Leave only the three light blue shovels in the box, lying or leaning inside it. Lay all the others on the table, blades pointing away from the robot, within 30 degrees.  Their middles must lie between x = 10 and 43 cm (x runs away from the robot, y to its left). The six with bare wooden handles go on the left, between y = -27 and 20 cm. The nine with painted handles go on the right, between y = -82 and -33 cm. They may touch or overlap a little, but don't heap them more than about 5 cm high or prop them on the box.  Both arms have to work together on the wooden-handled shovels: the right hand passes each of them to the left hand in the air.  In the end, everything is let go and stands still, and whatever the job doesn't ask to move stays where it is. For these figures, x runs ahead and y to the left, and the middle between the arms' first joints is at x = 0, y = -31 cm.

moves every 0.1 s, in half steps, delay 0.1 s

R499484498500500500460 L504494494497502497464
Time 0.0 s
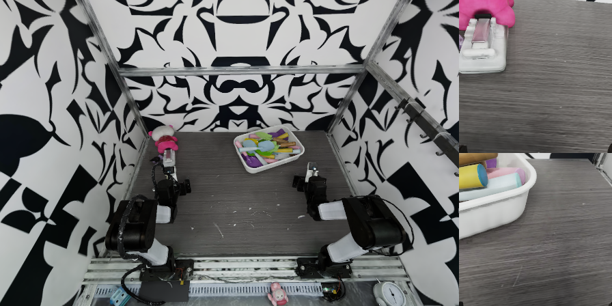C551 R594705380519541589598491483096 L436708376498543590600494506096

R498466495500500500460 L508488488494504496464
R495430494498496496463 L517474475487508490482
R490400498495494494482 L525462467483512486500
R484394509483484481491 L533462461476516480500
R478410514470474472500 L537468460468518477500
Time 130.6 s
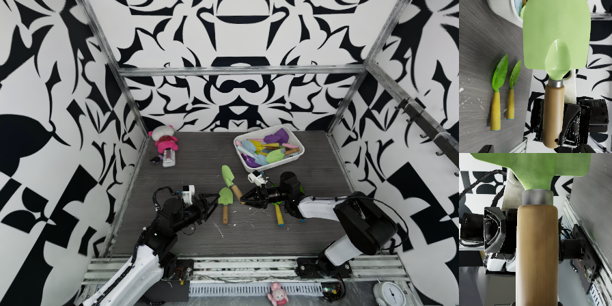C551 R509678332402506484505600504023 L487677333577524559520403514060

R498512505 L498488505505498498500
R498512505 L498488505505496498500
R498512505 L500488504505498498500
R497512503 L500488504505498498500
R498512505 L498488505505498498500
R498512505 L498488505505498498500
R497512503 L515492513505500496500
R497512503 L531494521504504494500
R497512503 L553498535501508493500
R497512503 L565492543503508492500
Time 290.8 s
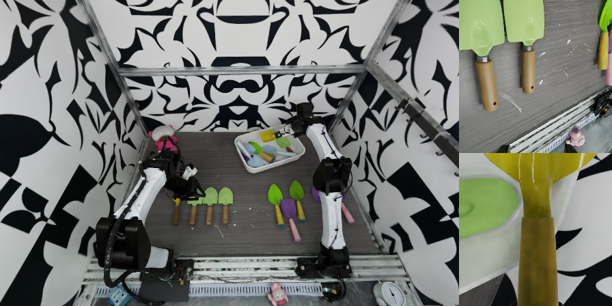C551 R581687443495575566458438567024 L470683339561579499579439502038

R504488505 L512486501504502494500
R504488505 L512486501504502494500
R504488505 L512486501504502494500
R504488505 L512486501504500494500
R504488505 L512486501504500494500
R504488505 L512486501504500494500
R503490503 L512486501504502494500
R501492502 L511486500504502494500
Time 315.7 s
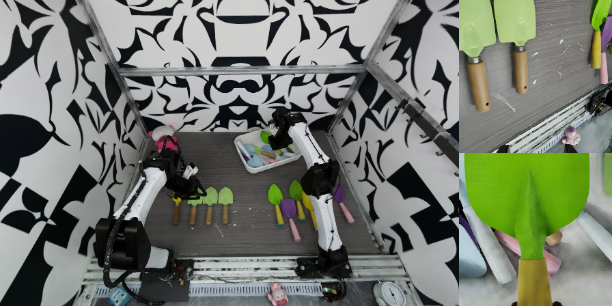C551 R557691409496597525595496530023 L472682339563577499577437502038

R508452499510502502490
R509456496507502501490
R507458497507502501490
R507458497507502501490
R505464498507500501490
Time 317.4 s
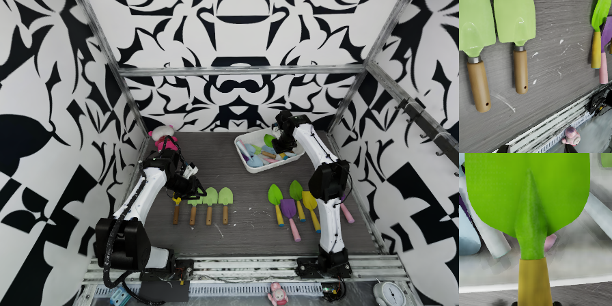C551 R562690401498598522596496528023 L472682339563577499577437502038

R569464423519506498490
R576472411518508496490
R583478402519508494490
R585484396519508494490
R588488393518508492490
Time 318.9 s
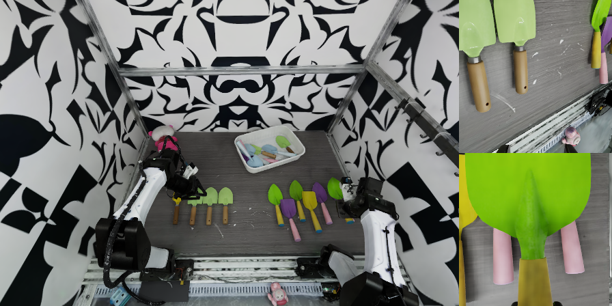C551 R617695327520592533598481494023 L472682339563577499577437502038

R516596467504476498490
R504580500507474497490
R506566513511478495490
R509548520513484494490
R509538520513488494490
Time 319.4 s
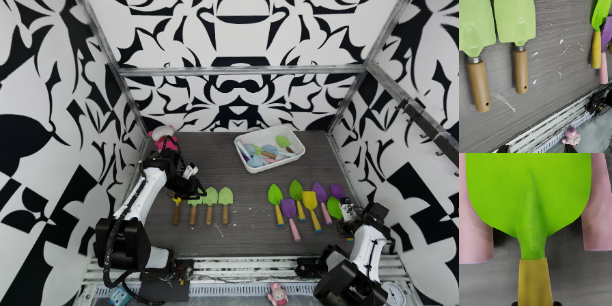C551 R620713317517594531598482499023 L472682339563577499577437502038

R506530519510490498490
R503526516508492499490
R499518513506494499490
R495514509504494500490
R495506509504494500490
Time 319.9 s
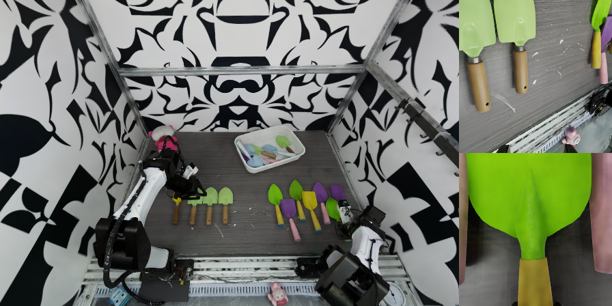C551 R621719318518593533598481501023 L472682339563577499577437502038

R495502509504494500490
R494504505505496502490
R494504505505496502490
R494504505503494503490
R492504506503494503490
R492504506503494503490
R492502506505494502490
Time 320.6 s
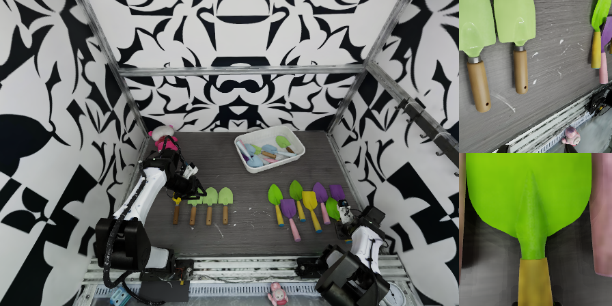C551 R622719319519592534598480501022 L472682339563577499577437502038

R492502506505496502490
R492504506503496503490
R494504505503496503490
R494504505503496503490
R494504505503496503490
R494504505503494503490
R494504505503494503490
R492504506503496503490
R492504506503496503490
R492504506503496503490
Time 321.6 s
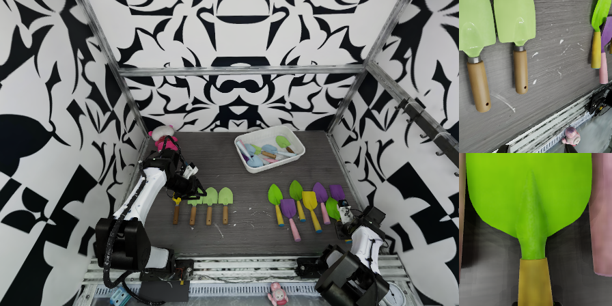C551 R622719319519592534598480501022 L472682339563577499577437502038

R494504505
R494504505
R494504505
R494504505
R494504505503496503490
R494504505
R491504504
R493504503
R493502503503496501519
R493498503503496501519
R488484499503496501517
R486472493
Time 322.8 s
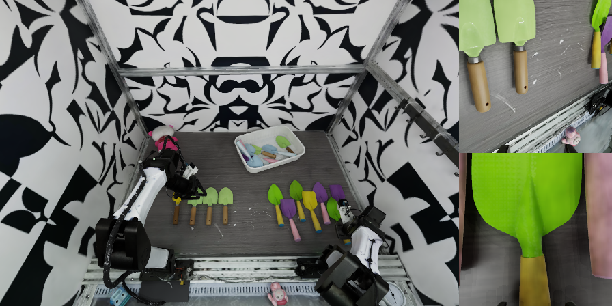C551 R622718319519592535598479501040 L472682339563577499577437502038

R476428500500494504500
R467388510498492505500
R457374546499490507500
R448390565494492511500
R446428585489494514500
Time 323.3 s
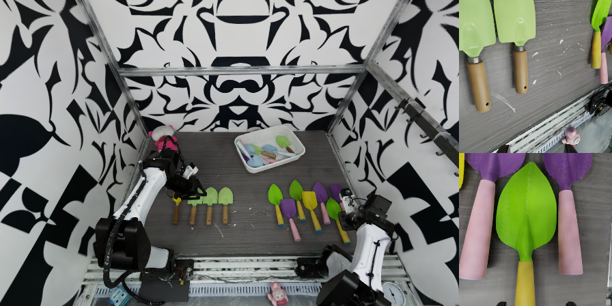C551 R618699326519589542597476508040 L472682339563577499577437502038

R456454598486500513500
R464468615491502509500
R468468626495500504500
R470468638501498502500
R469472647505496502500
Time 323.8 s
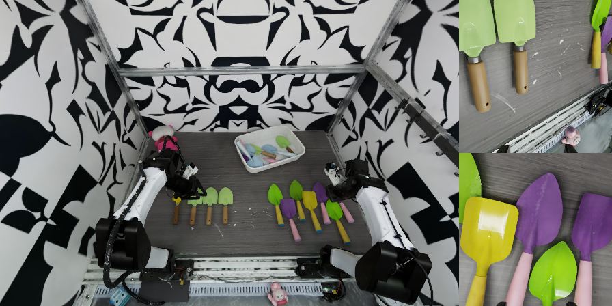C551 R607690352507593535597485520040 L472682339563577499577437502038

R466482649505492502500
R463488648505490502500
R459492650505488502500
R458494650506488504500
R454500647506488504500
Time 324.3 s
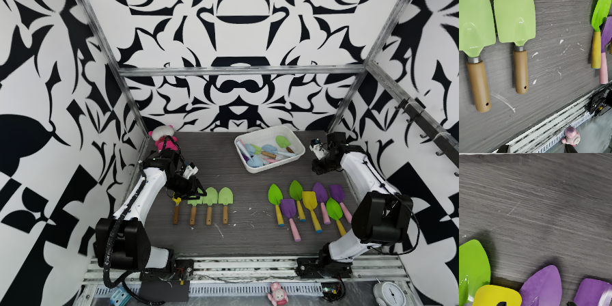C551 R600689380503593537595486528040 L472682339563577499577437502038

R451504646504488505500
R447510637502488504500
R448514628498488505500
R455518597495492504500
R462520572491494504500
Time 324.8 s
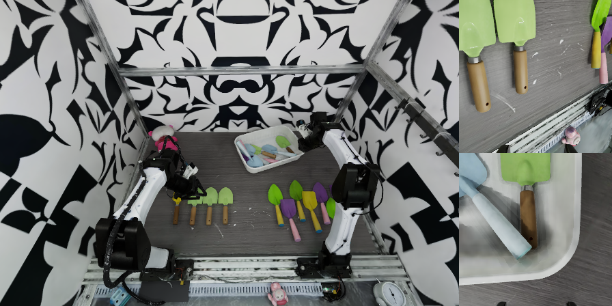C551 R591689412498590543593485534040 L472682339563577499577437502038

R473520534488498503500
R479518516490498502500
R487520495487500501500
R490518491490500502500
R492516492492500501500
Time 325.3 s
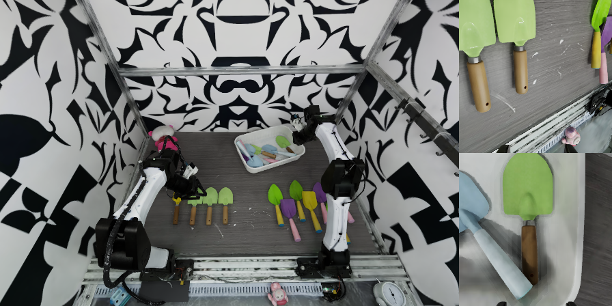C551 R588690421497591542592487536040 L472682339563577499577437502038

R492516492492498501500
R492516492494498501500
R491516495494498501500
R492516497
R492516497
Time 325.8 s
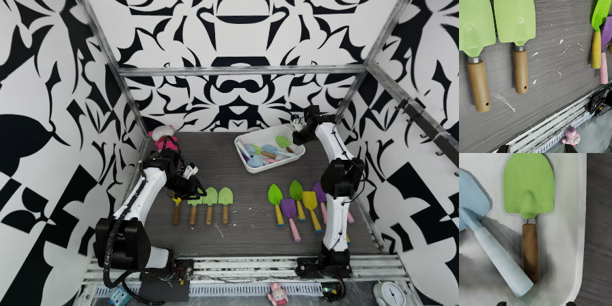C551 R588690421497591541592487536040 L472682339563577499577437502038

R492516497494498501500
R492516497
R492514497
R492516497
R492516497
R492516497
R492516497
R492516497
R492516497
R492516497
R492516497
R492516497
R492516497
R492514497
R493510499
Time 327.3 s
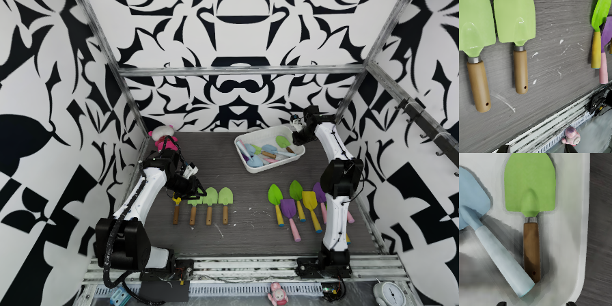C551 R587691420497592539592487536040 L472682339563577499577437502038

R496504500
R496502500
R496504500
R497504499
R497504499
R497520508
R498538516496500502500
R499564527493498503500
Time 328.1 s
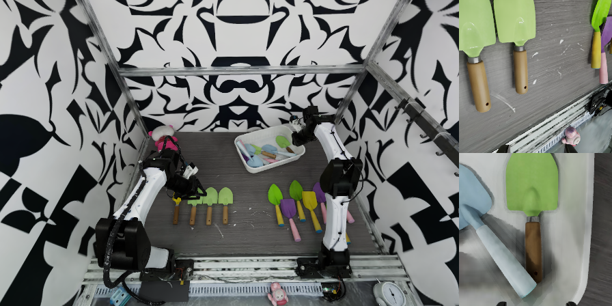C551 R587692420497592539592488537040 L472682339563577499577437502038

R500580535491498504500
R502572530493498503500
R501572522495498502500
R501564517
R501558522501498502500
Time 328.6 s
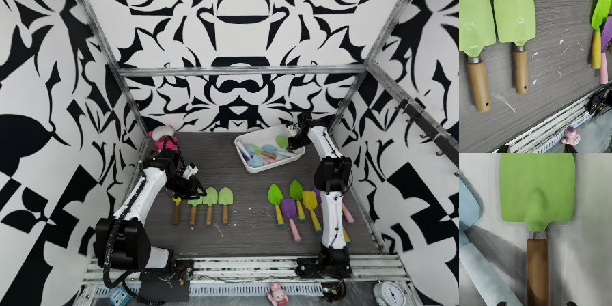C551 R586707425495594533592491538040 L472682339563577499577437502038

R501550517
R501554513
R502548510
R503544512
R502544510
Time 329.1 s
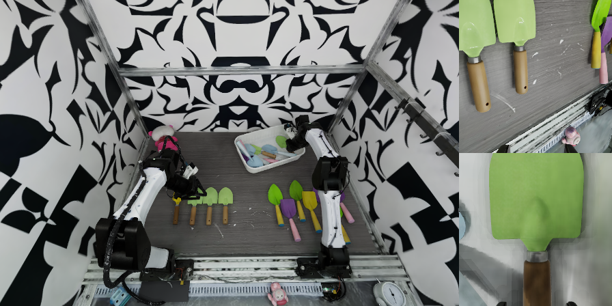C551 R586713428495594534592491538040 L472682339563577499577437502038

R502544505
R502540504
R503538503
R502538504
R503540503
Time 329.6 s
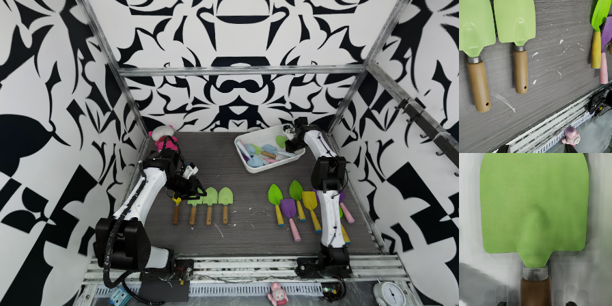C551 R586717430495594535592491538040 L472682339563577499577437502038

R502538499
R503532497494498501500
R504530494493498499500
R506530493493498499500
R507524490495498498500
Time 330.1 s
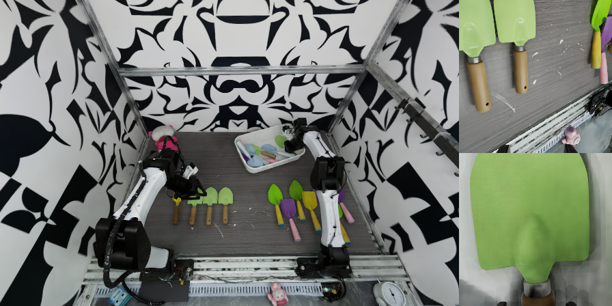C551 R585720431494593535592492538040 L472682339563577499577437502038

R507520490
R507520490
R507520490495500498500
R507518490495500498500
R509518490
R507518490
R507518490
R509518490
R509518490495498498500
R507518490495498498500
R507518490495500498500
R507518490
R507518490
R507518490
R507518490
R507518490495498498500
R507518490
R507518490
R507518490
R507518490
R507518490
R508522492
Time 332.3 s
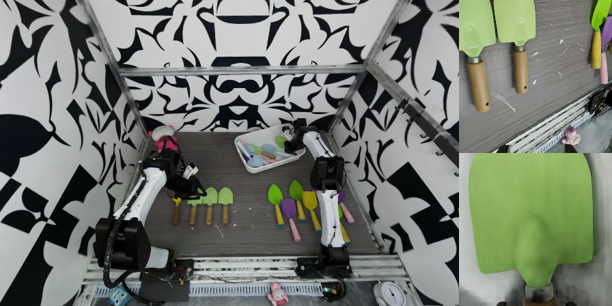C551 R585720431494593535592492538040 L472682339563577499577437502038

R506526495
R506524495
R506522495
R506522495495502498500
R506522495495502498500
R506522495
R506522493
R506522493
R506522493
R504522494
R504522494
R504522494
R506522493
R504522494
R503510497496500500460
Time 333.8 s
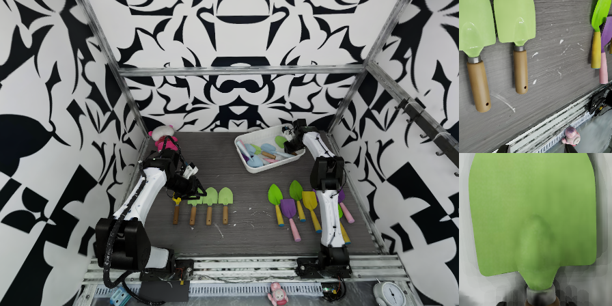C551 R585721431493593535592492539040 L472682339563577499577437502038

R499500498498500501460
R502500499497502499479
R502500499497502499479
R501480502502502499479
R501462506504502500490
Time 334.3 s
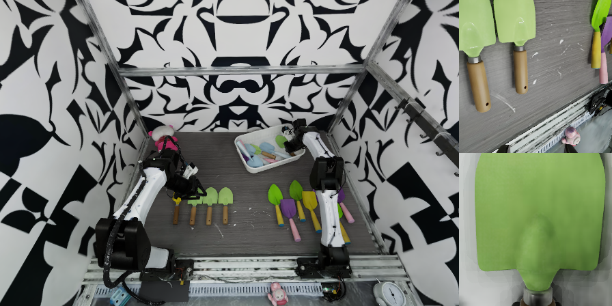C551 R585721431493594535592492540022 L472682339563577499577437502038

R501424517515502500490
R501386528524502500490
R500348524529502502490
R498352525529502502490
R497324519533500501490
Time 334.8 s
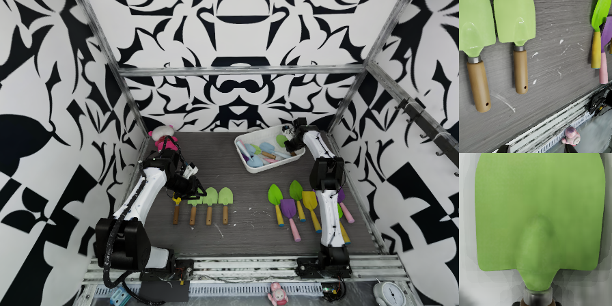C551 R585718431494594534592491539022 L472682339563577499577437502038

R497336519531500501490
R497350519531500501490
R497332512534502502490
R496352511529502502490
R495330502531500501490
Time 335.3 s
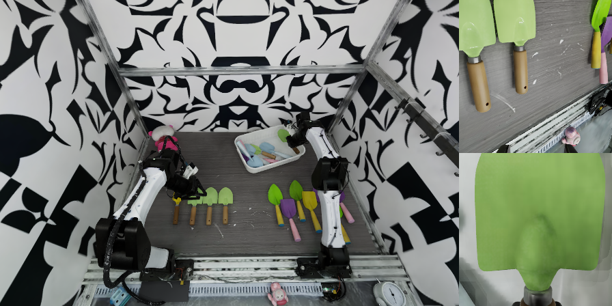C551 R586707431494592540592489539022 L472682339563577499577437502038

R495352504529500502490
R496368506527500501490
R496382511527500501490
R496394511523500503490
R496398511523500503490
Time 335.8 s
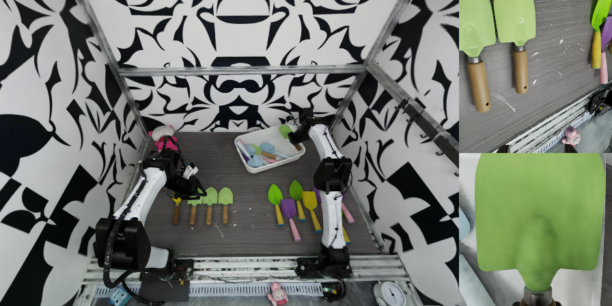C551 R586700430494591542592488538022 L472682339563577499577437502038

R495398513523500503490
R495402513525500502490
R496402515525500502490
R496404515525500502490
R496404515525500502490
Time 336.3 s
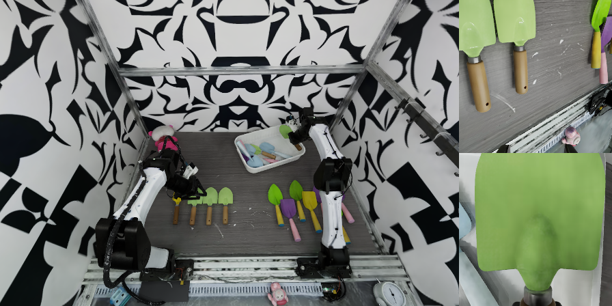C551 R586699430494591542592488538022 L472682339563577499577437502038

R496402515525502502490
R496404515525502502490
R496404515525500502490
R496404515525500502490
R494404516525500502490
R494404516525500502490
R496404515525500502490
R494404516525500502490
R494404516525500502490
R494404516525500502490
R496404515525500502490
R494402516525500502490
R496408515523500503490
R496414515523500503490
R496416515523500503490
R495418513521500502490
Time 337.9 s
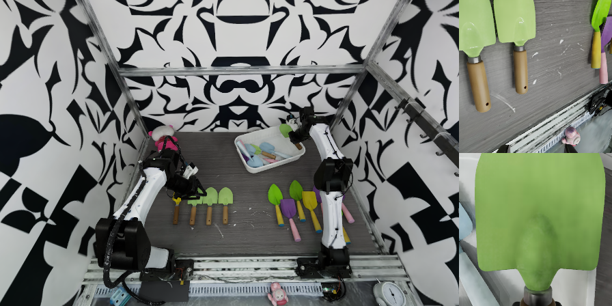C551 R586698430494590543592488538022 L472682339563577499577437502038

R495420513521500502490
R495422513521500502490
R495422513521500502490
R495422513521500502490
R489420505521500504490 L500500500500500500523
R482418499521502508490 L500500500500500500523
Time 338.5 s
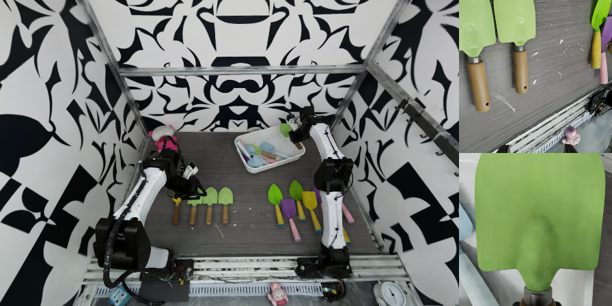C551 R586697430494590543592488538022 L472682339563577499577437502043

R464414479523502516490 L500500500500500500511
R446406467527504525490
R423402449531506539490 L505494496505498491500
R402394447537508549490 L509486491509496481500
R384392440539508564490 L522480486517494460500
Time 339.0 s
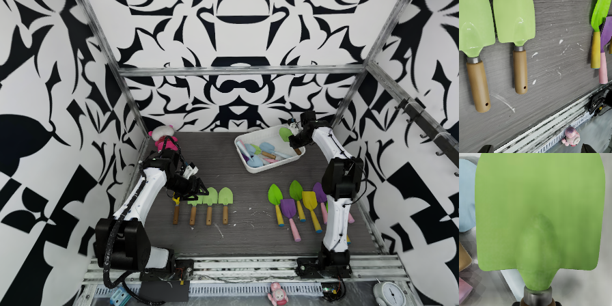C551 R579695416486589543594498534022 L472682338565576500576435501060

R377392436538510575490 L533476485525490443500
R373398432536508585490 L539478489530490434500
R370400429533508593490 L543474498533490431500
R367404428528504597490 L539472509533490437500
R366402426524502599490 L533470516532490444500
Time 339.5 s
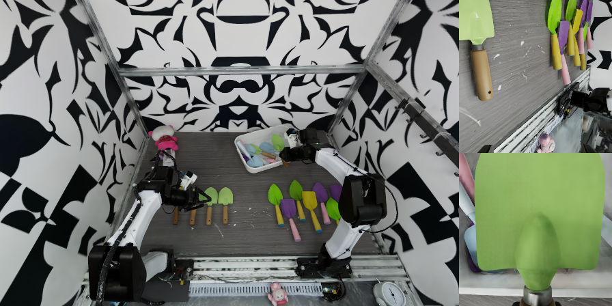C551 R561691397458575550591532528022 L477682332584553512553415498060

R369402427520498598490 L526468519529492452500
R374402425517496597490 L522468521527494457500
R381400428516492594490 L520470520526496464500
R387398428514490590490 L518470516523496468500
R392396430514488586490 L516468512523496472500
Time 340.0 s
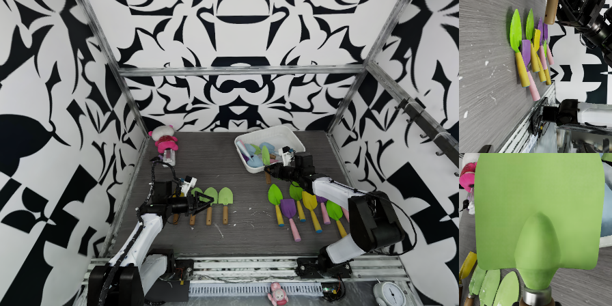C551 R539691377428548550564574522022 L481682333593528524531405492060

R398392427514486581490 L517468510524498474500
R399392420515486579490 L515470509523498477500
R401396415514486575490 L514470507523498477500
R405408415511488565490 L514472507522496479500
R413416418510492557490 L513472505522496479500
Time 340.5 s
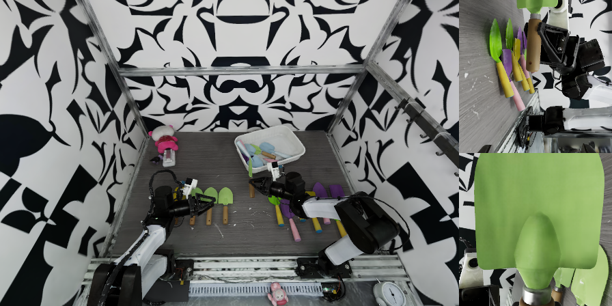C551 R518688357411519540529594520022 L484682333595514527518402487060

R438414444516498545490 L511472506523494483500
R460420465517504534490 L509472509523492483500
R485430491518508525490 L506470508523492488500
R498440501515508519490 L503470507519492489500
R501450502514506516490 L501470506518494492500
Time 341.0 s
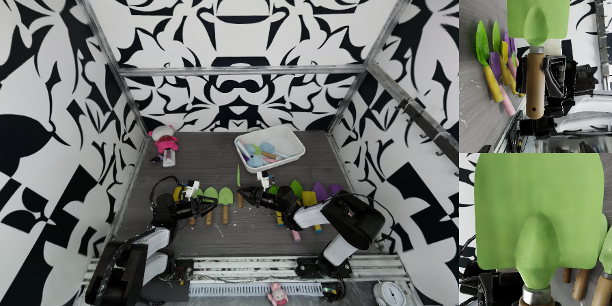C551 R507683347407505537514597521022 L486682333596504529510402484060

R499454498511504515490 L498478505515494495500
R498456496513502514490 L498488505510496498500
R500458496512500512490 L499490503508496499500
R500458496512500512490 L499492503508496499500
R500460496512500512490 L499492503508496499500
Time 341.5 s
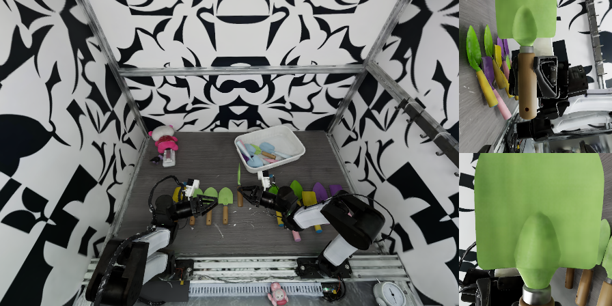C551 R507683347408504539513597521022 L486680333596502529508402480060

R500460496512500512490 L499492503508496499500
R500460496512500512490 L499492503508496499500
R498460496512500512490 L499492503507496497500
R498460496512500512490 L499494503505496498500
R498462496509500511490 L499496503
R498466496509500509490 L499496503
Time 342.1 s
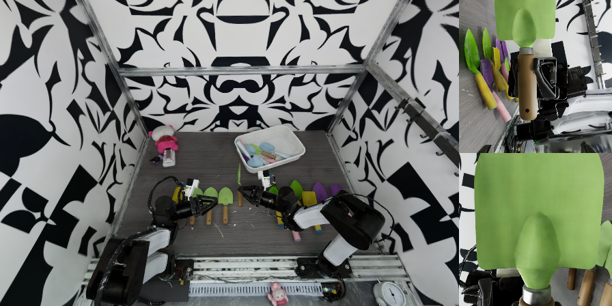C551 R507682347408502539512597522022 L486679333596500530507403477060

R498468496509500509490
R498468496509500509490
R498468496509500509490
R498468496509500509490
R498468495509500509490
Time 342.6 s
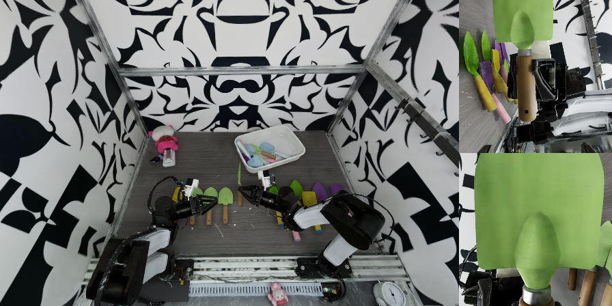C551 R507682348408502539511597522022 L486679333595500530507403476060

R498468495510500509490
R498472496508500508490
R501474497508500508490
R501476497507500506490
R501476497507500506490
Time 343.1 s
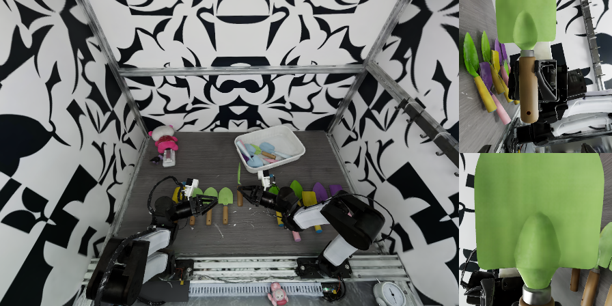C551 R507681347408501539510597523022 L486679333595499531507403476060

R501476497507500506490
R501476497507500506490
R501478497507500506490
R501478497507500506490 L513502501499506503514
R501476497507500506490 L528504499499512503514
R501478497507500506490 L546506499499522507508
R501478497507500506490 L553500507500530509500
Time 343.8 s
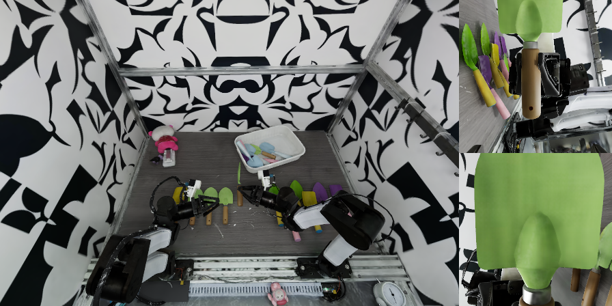C551 R507680347408500539510597523022 L490681331597502524507402480073

R501476497507500506490 L565494513504528509500
R501478497507500506490 L568500509503524507500
R501478497507500506490 L558506503501518506500
R501478497507500506490 L547504507502508504500
R501478497507500506490 L540498515
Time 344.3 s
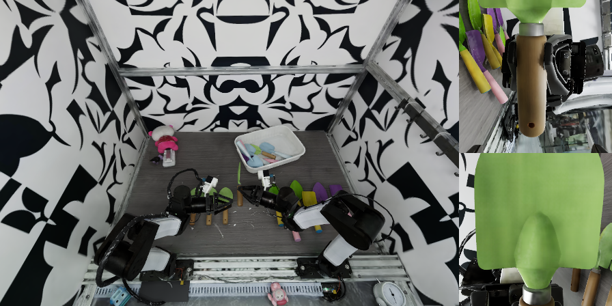C551 R507680347408500539510597523022 L502682331600506508507402479074

R501478497507500506490 L536494517
R501480497506500504490 L530490517506498499500
R501482497 L525484517508496499500
R499486498 L523482518510496498500
R499490498 L523484516508498499500
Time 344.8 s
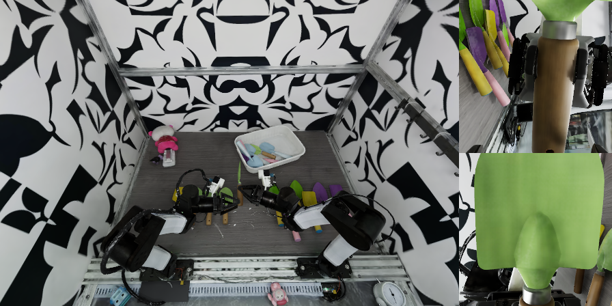C551 R507678347408498539508596525022 L508683332599508508509402480074

R499494498 L521484517508498499500
R499494498 L522484514507498497500
R499494498 L516486512507498497500
R499494498 L510486513505498498500
R499494498 L506484513505498498500
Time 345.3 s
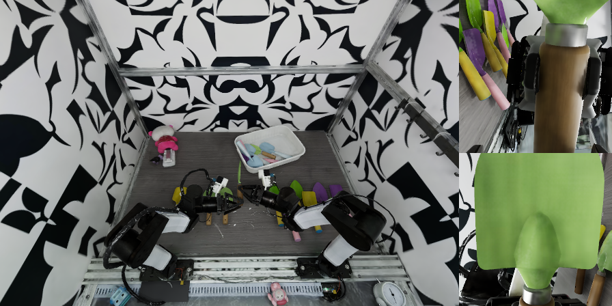C551 R507678347408498539508596525022 L511684332599508508509403480074

R500494500 L506482513507500497500
R500494500 L505482511507500497500
L505482511507500497500
L505482511505500498500
L505482511505500498500
